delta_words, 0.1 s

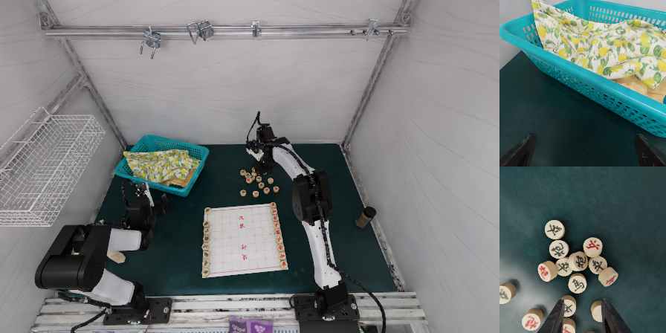R 47 797 653, -23 92 32, 76 -3 65, 35. L -391 793 496, -23 42 88, 97 -1 26, 93. Camera 872, 0 77 64, 100 0 0

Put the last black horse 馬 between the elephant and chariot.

R left 6 down 6 away 3 cw 2 close 1 L right 0 tipaway 0
